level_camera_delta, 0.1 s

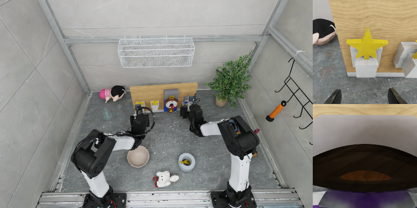R 191 786 644, -7 33 94, 100 1 7, 75. L -108 757 563, -8 31 95, 100 0 8, 59. Camera 879, -1 76 65, 100 1 0

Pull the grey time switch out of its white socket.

R500500500500500500499 L500500500500500500501
